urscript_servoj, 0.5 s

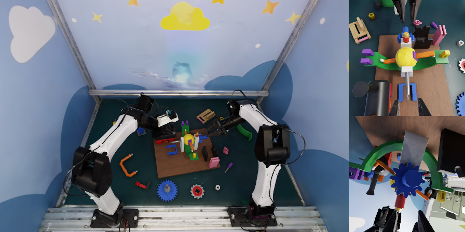R joints 6 119 96 -75 -57 64, 360 -129 149, -15 83 -54, -91 -33 -24, 26. L joints -19 96 83 -49 40 50, 334 68 204, 12 -72 -68, -99 -16 0, 23. Camera -132 60 879, 64 -2 -77, -1 -100 2
servoj([0.1026, 2.0744, 1.6750, -1.3137, -0.9891, 1.1241]) # right
rq_move(187) # right
servoj([-0.3338, 1.6777, 1.4433, -0.8477, 0.6996, 0.8667]) # left
rq_move(193) # left

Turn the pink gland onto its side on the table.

servoj([-0.0064, 2.0305, 1.6560, -1.3689, -0.8990, 0.1408]) # right
rq_move(101) # right
